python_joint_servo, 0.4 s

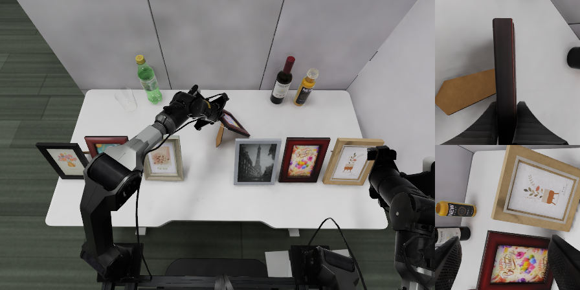R joints -16 48 -50 -4 52 67, 229 -393 292, 69 -25 -68, -73 -23 -65, 71. L joints -33 119 -101 -8 42 -64, 457 6 161, 40 -39 -83, 51 -66 55, 14. Camera 3 -5 848, 44 2 -90, 3 -100 -1
right.servo_j([-0.275, 0.846, -0.867, -0.074, 0.899, 1.173])
right.gripper.move(0.071)
left.servo_j([-0.568, 2.072, -1.766, -0.142, 0.739, -1.123])
left.gripper.move(0.014)

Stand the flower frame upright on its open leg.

right.gripper.move(0.072)
left.servo_j([-0.556, 1.911, -1.736, -0.068, 0.816, -0.876])
left.gripper.move(0.000)
